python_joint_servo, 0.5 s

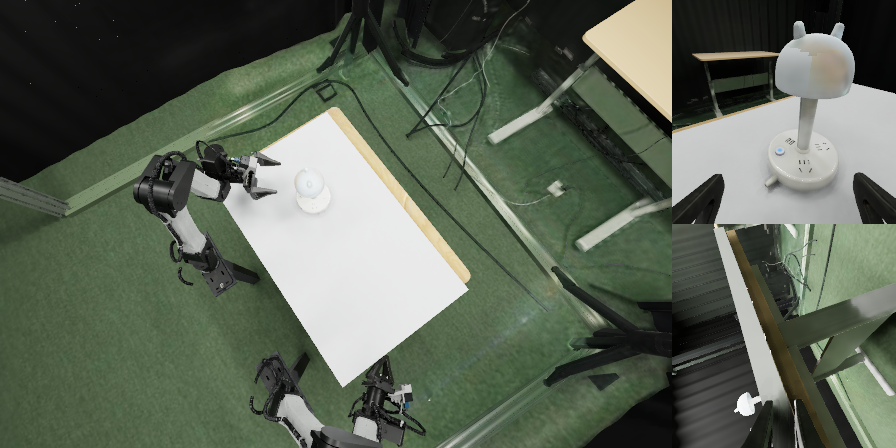R joints -49 120 37 9 -73 31, 300 -332 9, 78 56 -28, -36 4 -93, 16. L joints 45 110 28 64 83 16, 328 321 121, 79 -62 -4, -62 -79 2, 94. Camera 266 -119 1051, 14 21 -97, 83 -56 0
right.servo_j([-0.863, 2.094, 0.637, 0.161, -1.279, 0.538])
right.gripper.move(0.016)
left.servo_j([0.779, 1.912, 0.495, 1.117, 1.441, 0.279])
left.gripper.move(0.094)

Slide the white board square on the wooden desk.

right.servo_j([-0.793, 2.046, 0.487, 0.342, -1.371, 0.683])
